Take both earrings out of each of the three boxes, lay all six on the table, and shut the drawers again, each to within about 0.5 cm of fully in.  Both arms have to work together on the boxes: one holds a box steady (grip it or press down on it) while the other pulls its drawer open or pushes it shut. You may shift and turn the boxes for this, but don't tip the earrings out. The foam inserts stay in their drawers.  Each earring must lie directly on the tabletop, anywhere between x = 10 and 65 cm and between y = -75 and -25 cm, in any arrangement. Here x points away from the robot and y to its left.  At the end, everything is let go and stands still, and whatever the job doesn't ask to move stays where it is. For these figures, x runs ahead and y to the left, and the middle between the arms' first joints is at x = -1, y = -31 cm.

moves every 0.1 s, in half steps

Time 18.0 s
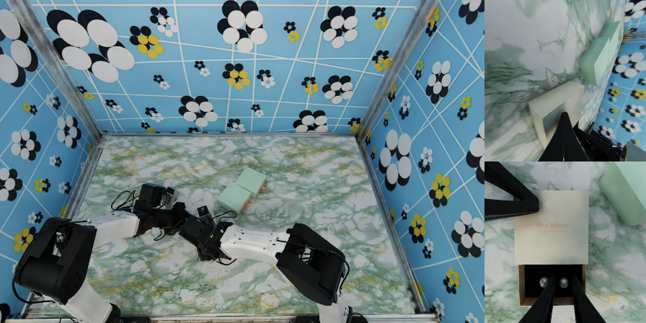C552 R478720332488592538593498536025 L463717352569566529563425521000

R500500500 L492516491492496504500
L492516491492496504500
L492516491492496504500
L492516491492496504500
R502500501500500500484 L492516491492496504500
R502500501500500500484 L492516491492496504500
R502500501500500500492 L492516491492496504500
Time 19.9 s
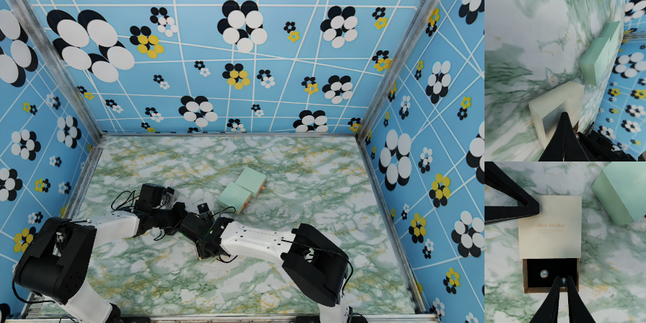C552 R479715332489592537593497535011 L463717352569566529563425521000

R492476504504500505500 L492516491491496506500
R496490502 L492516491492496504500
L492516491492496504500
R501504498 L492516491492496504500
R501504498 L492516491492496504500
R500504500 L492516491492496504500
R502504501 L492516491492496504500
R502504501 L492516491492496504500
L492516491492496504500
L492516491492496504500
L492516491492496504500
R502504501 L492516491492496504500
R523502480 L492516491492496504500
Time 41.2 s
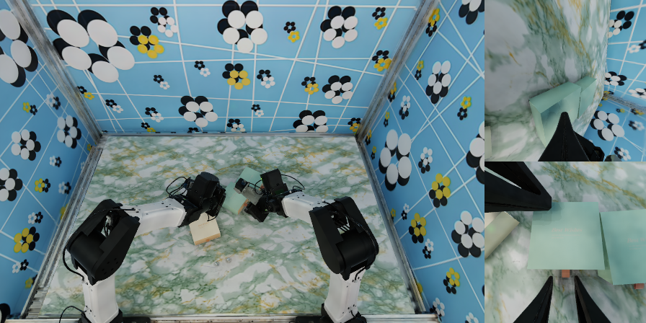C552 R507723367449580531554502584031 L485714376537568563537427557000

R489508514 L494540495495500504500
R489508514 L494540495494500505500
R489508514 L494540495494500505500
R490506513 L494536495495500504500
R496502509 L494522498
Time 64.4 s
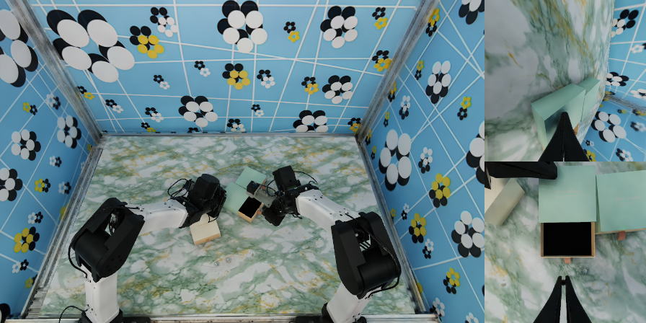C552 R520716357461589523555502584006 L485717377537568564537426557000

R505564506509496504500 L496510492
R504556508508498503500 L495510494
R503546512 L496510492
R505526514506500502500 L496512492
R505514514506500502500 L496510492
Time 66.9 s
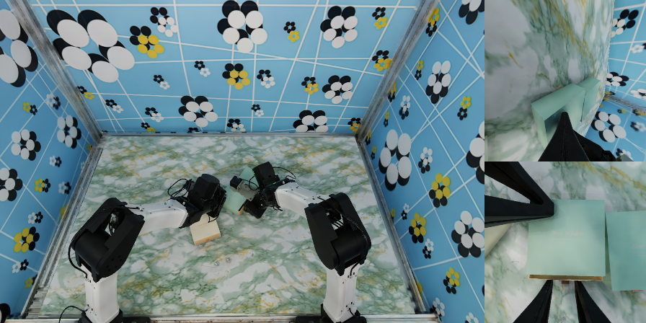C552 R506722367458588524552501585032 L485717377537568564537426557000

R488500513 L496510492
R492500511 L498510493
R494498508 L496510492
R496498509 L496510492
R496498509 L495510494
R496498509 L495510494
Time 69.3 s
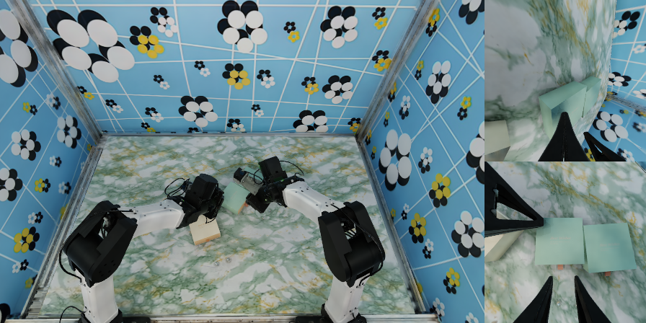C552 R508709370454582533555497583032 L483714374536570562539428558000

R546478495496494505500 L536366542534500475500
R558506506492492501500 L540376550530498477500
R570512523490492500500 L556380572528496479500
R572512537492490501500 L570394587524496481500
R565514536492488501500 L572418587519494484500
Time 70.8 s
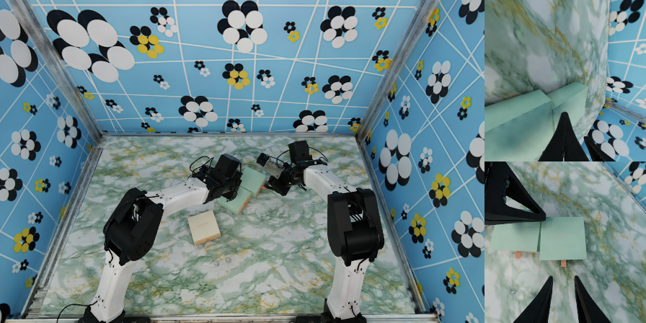C552 R525710386449579533550497586032 L497714391531573560538432562000

R511530486492498504500 L530404533526498479500
R512528481490498503500 L532402534527498480500
R511526478489498502500 L529408532526498482500
R512524474489498502500 L524420528523500482500
R510522473489498502500 L516434519518500486500
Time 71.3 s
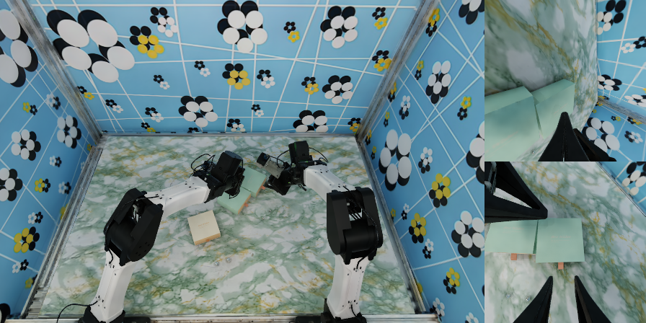C552 R524711387448578534550496586032 L500709394534568565535427558000

R510522473489498502500 L509446514514500488500
R512524471487498500500 L506458509510500493500
R511520476488498499500 L502478507505500496500
R507512480491498498500
R502508487493498500500 L497508500
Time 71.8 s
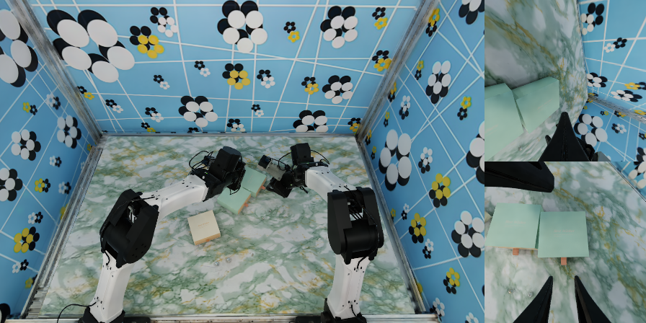C552 R526713385448579531550499587032 L502701395537562569531422554000

R500506490 L497510498
R501504496 L497510498
L497510498
L497510498
L497510498
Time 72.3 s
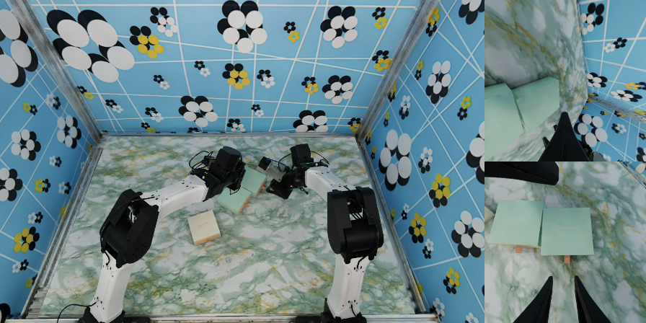C552 R526714383447580528549502587032 L501701395537562569531422554000

L497510498
L498510499
L500510497
L498508499
L498508499
R500498503 L500506500
R500498503 L501506498
R500496503 L500504500
L500504500
L500504500
L500504500
L500504500
hold
L500504500
hold
L500504500
L500526497495500504500
L496550495490498507500
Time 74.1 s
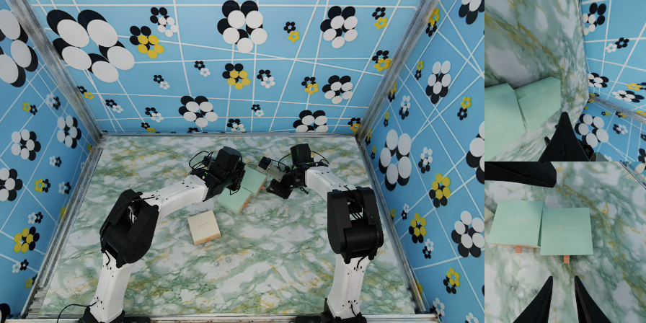C552 R526714383447580529549501587032 L501703395537563568532423555000

L496572492486496509500
L492582491483494512500
R499516504 L493564492488494509500
R497534508500496500500 L497540498495496504500
R493546512 L501520498
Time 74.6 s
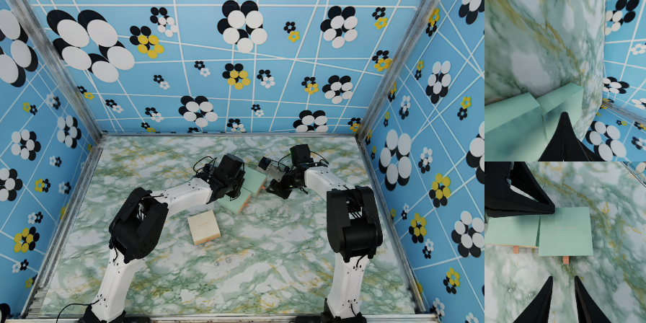C552 R526716384447580528549502587032 L500715394532570563536429560000

R490548513 L503516500
R488536513 L503520500
R488520513506498502500 L501522498
R486510515506498502500 L500524497
R482506514 L498524496
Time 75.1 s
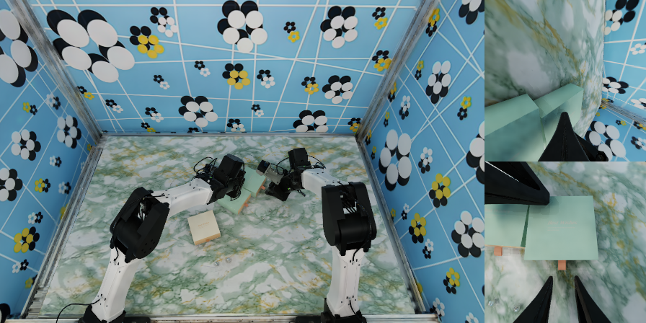C552 R525722386447580528549501587032 L500715394532570564536428560000

R477508510 L498526496
R474506508 L498528493
R472508507 L498530493
R476506505 L498526493
R483506502 L498522496
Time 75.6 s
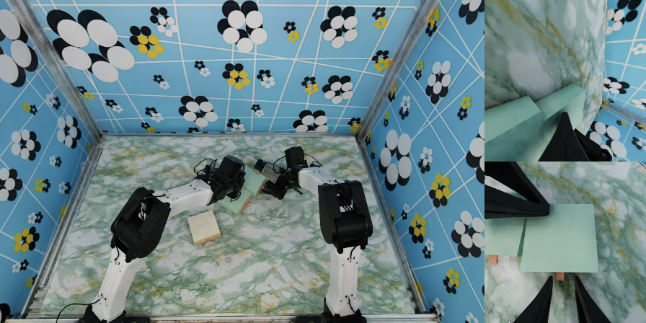C552 R523723388447580528547500588032 L500717394532569564536428560000

R488506499 L498520496
R490506500 L496520495
R490506500 L496520495
R491506498 L498520493
R491506498 L498520493
R496504499 L498520493
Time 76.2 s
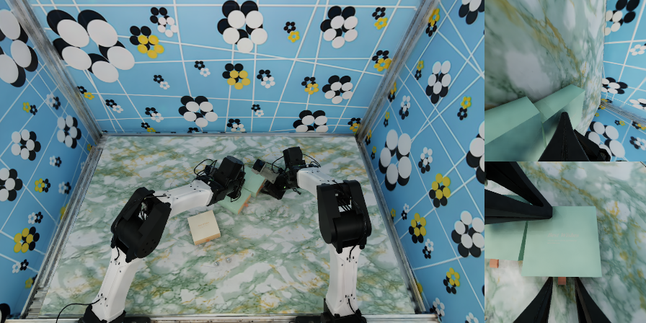C552 R521723388446580528547501588032 L500717395533568565534427559000

R500504500 L496518492495498504500
R503504500 L496518492495498504500
R503504500 L496518492495500504500
L496518492495500504500
L496518492495502504500
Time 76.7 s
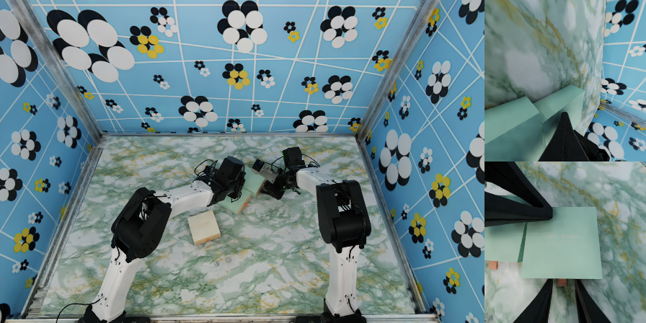C552 R521723388446580528548501588032 L500717395532568566533427559000

L496518492495502504500
L496516492495502504500
L496516492495502504500
L496516492495502504500
L498516493495502504500
L498514493
L498514493
L498512493
L496512495
L496512495
L496512495
L496512495
L496512495
L496512495
L496512495
R498502499500500500475 L496512495
R497502500500500500475 L496512495
R497502500500500500488 L496512495
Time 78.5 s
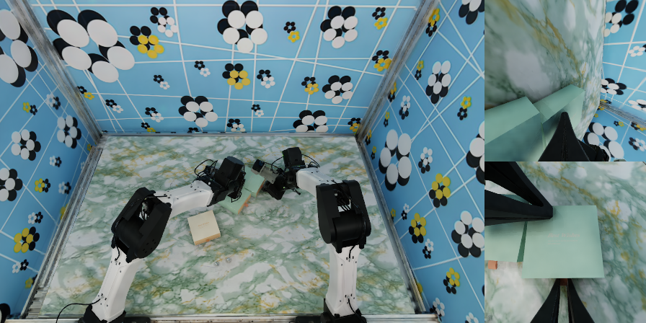C552 R521724388447580528548501588010 L500717395532568566533427559000

L496512495
L496512495
L496512495
R505500496 L496512495
R512500491 L496512495
R529500482 L496512495
R542500474 L496512495
R547500468 L496512495
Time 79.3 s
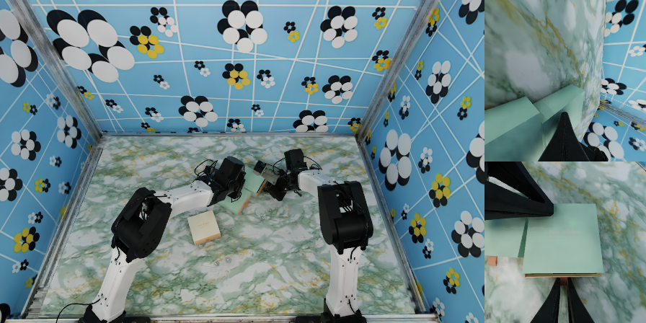C552 R523724387446579530547499588010 L500717395532568566533427559000

R540500470 L496512495
R535500474494500498500 L496512495
R532500474494500498500 L496512495
R535500474494500498500 L496512495
R536500472495500496500 L496512495
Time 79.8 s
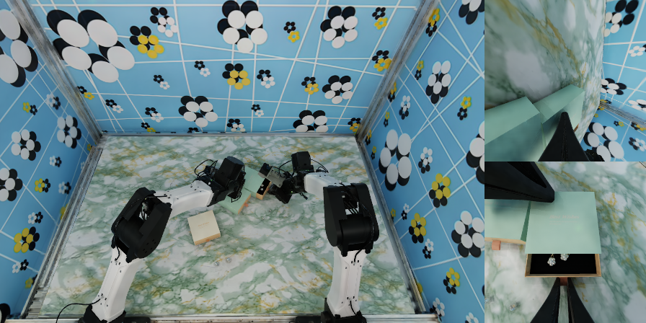C552 R527724385445578530547499588010 L500717395532568566533427559000

R533500472495500496500 L496512495
R533500472495502496500 L496512495
R532500474494502498500 L496512495
R527500478492502497500 L496512495
R520500480492500497500 L496512495
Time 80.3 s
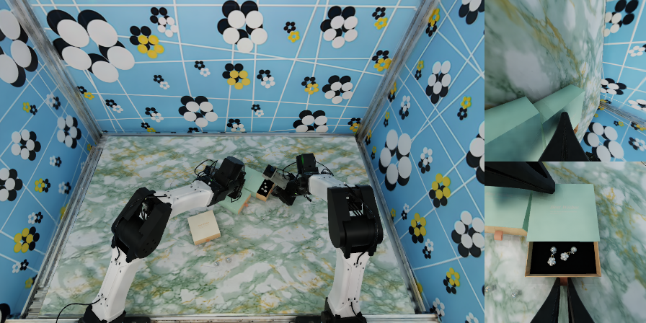C552 R530724383445578530547499588010 L501717395532568566533426559000

R519500482492500497500 L496512495
R519498482492500497500 L496512495
R517500480492500497500 L496512495
R516500482494502495500 L496512495
R515498486495502496500 L496512495
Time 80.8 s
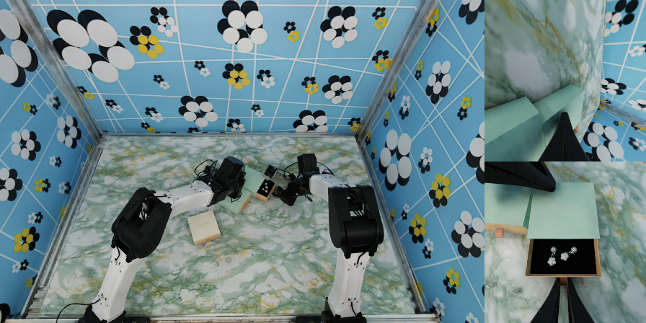C552 R531724383445578530547499588010 L501717395532568566533426559000

R512498487 L496512495
R508498489 L496512495
R503498492 L496512495
R499500494 L496512495
R498500496 L496512495
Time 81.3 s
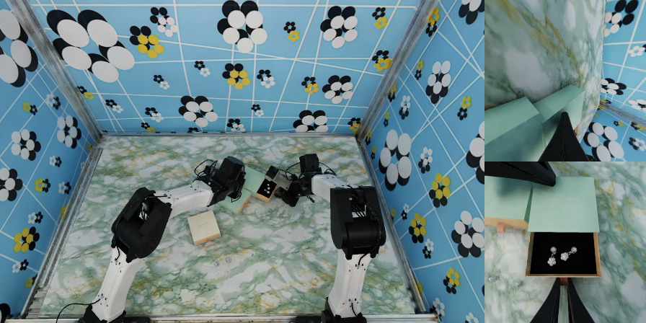C552 R533723382446579529547500588010 L500717395532568566533426559000

L496512495
L496512495
L496512495
L496512495
R500500500499500502519 L496512495
R500500500499500502519 L496512495
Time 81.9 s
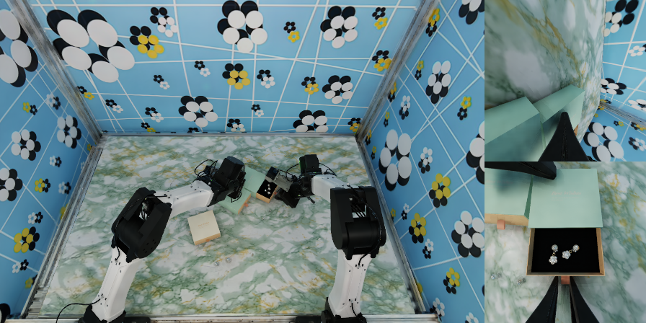C552 R534725379448581526548503587022 L501717395532568566533426559000

R496496505503500502512 L496512495
R491486518509498504500 L496512495
R492486521512498504500 L496512495
R493488520512498504500 L496512495
R495486516510498503500 L496512495
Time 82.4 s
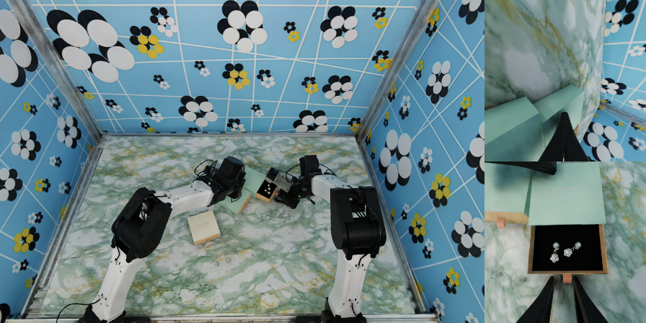C552 R534725380448581527549502587028 L501717395532568566533426559000

R500488510508498503500 L496512495
R507470500501498498500 L496512495
R514450495498498496500 L496512495
R513442500496514492500 L496512495
R511442508497528490500 L496512495
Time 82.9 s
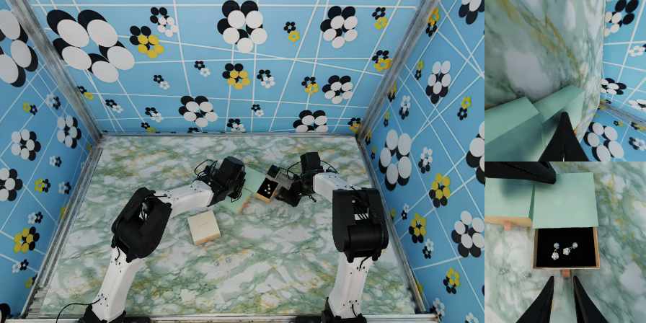C552 R535720380450582528551502586028 L501717395532568566533426559000

R509454512494540488500 L496512495
R506466512491546488500 L496512495
R500472513488550489495 L496512495
R500470517490552487495 L496512495
R499466522491554488500 L496512495
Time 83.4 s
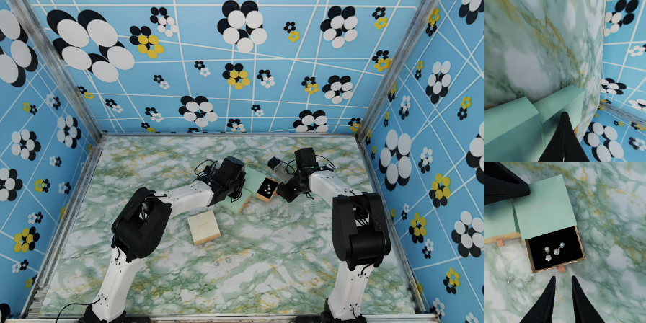C552 R535716381465587534572503569024 L501717395532568566533426559000

R498464523494556488500 L496512495
R493470522494556491500 L496512495
R490474523496558492500 L496512495
R484480525495558494500 L496512495
R480490527495558494500 L496512495
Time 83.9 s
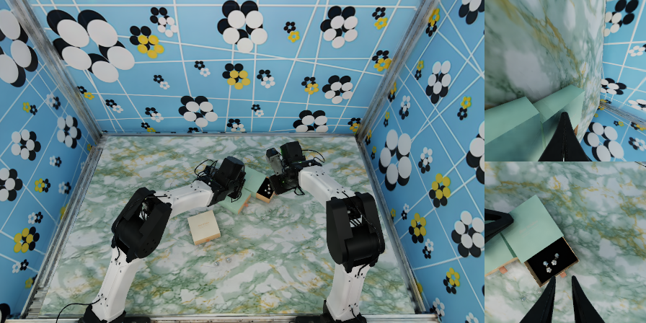C552 R531710385480589540590501543024 L501717395532568566533426559000

R475504526492558494500 L496512495
R479520522489556494500 L496512495
R490526510489544494500 L496512495
R496524509490542493500 L496512495
R497518510493540492500 L496512495
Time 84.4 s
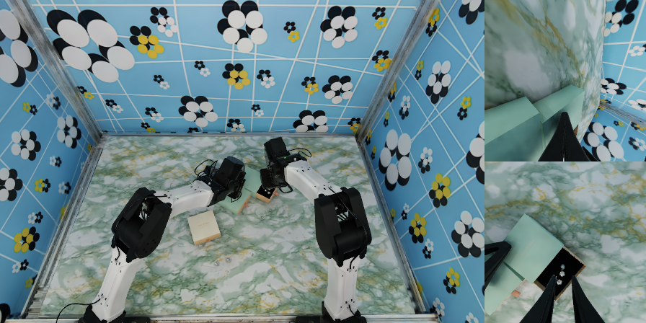C552 R527711388492591540599502516024 L501717395532568566533426559000

R492516514496536492500 L496512495
R494522508496524492500 L496512495
R499528504496516492500 L496512495
R502530504498510493500 L496512495
R500528507499506494500 L496512495
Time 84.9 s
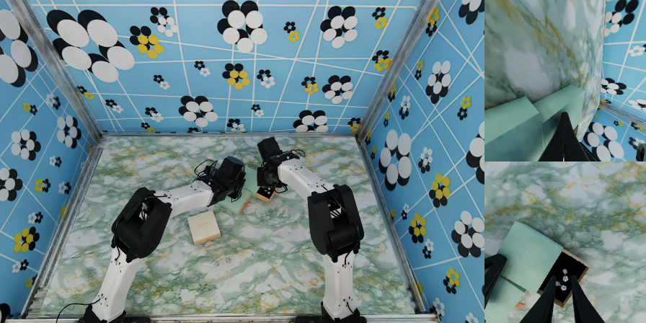C552 R525713389497592539600501504024 L501717395532568566533426559000

R500522507499502494500 L496512495
R498520506499502494500 L496512495
R498518506500500493500 L496512495
R498518506500500493500 L496512495
R498516506500500493500 L496512495
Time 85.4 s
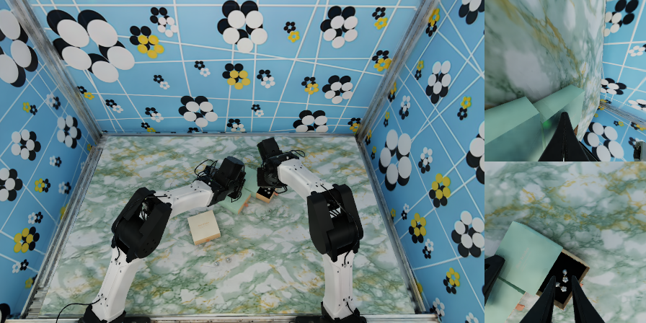C552 R526714389498592538600501503024 L501717395532568566533426559000

R498516506 L496512495
R497512508 L496512495
R497504508 L496512495
R498494509 L496512495
R500492507 L496512495
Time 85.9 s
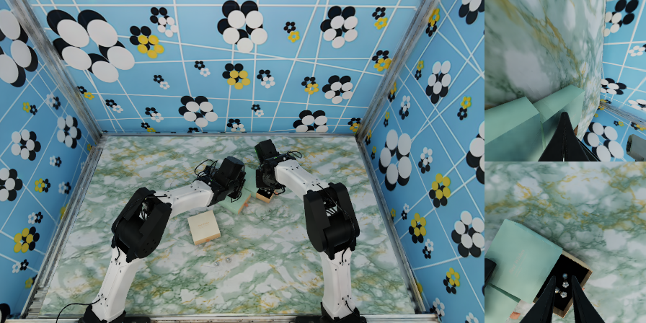C552 R525717389500592538600498503024 L501717395532568566533426559000

R499494504 L496512495
L496512495
L496512495
L496512495
L496512495
R503504500 L496512495
R504508501 L496512495
R503512500 L496512495
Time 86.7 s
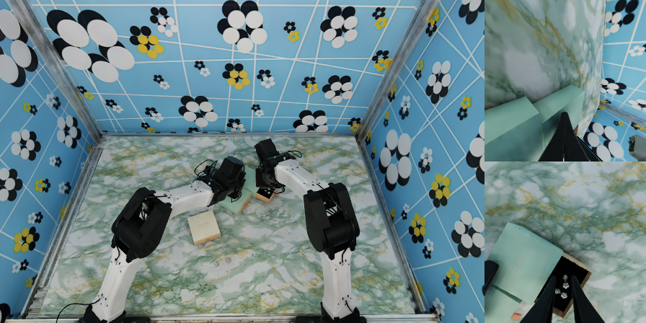C552 R525716390500592539600498503024 L501717395532568566533426559000

R504520498 L496512495
R505526496 L496512495
R506532492 L496512495
R507532490 L496512495
R508530489 L496512495
